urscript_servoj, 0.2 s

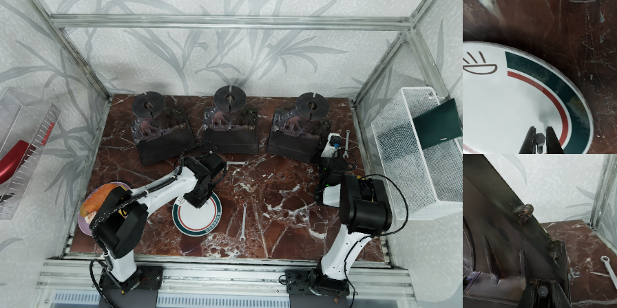R joints -9 121 41 71 -2 1, 490 -370 85, 98 -11 -16, -12 -99 -3, 18. L joints -38 113 77 -56 -1 -92, 266 91 30, -5 3 -100, 80 -59 -6, 10. Camera 28 -32 927, 43 2 -90, 3 -100 -1
servoj([-0.1499, 2.1071, 0.7111, 1.2426, -0.0288, 0.0171]) # right
rq_move(206) # right
servoj([-0.6638, 1.9777, 1.3403, -0.9768, -0.0158, -1.6120]) # left
rq_move(229) # left

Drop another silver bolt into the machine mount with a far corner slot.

servoj([-0.1357, 1.9496, 0.6626, 1.0854, 0.0028, 0.0452]) # right
rq_move(208) # right
servoj([-0.7218, 1.8497, 1.3296, -0.9644, -0.1925, -1.5693]) # left
rq_move(255) # left
